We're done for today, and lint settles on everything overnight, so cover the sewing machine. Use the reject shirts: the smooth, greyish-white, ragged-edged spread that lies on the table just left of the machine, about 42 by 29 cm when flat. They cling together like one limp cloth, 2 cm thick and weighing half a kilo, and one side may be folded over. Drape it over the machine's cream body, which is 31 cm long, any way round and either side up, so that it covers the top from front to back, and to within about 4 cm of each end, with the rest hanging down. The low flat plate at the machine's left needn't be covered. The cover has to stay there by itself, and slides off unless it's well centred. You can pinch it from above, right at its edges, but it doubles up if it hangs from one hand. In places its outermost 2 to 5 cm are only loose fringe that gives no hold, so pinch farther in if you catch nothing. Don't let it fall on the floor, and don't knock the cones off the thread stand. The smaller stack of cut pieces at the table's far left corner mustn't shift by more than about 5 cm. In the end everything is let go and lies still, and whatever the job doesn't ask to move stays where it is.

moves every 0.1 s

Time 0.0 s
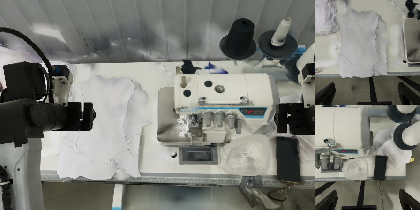C560 R571637319503589546600498496093 L435635325504587550600499494093

L499506499501496501500
L498512497501491501500
L496520494502485502491
L494522494504480502491
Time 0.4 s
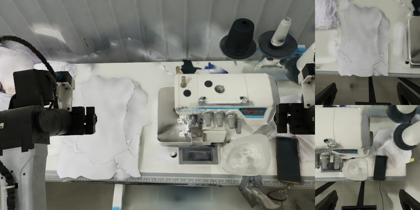C560 R571637319503589546600498496093 L435641324499587549600500501087

L492523494505476503489
L489524496506473503494
L488524498507471504491
L487525498507470504493
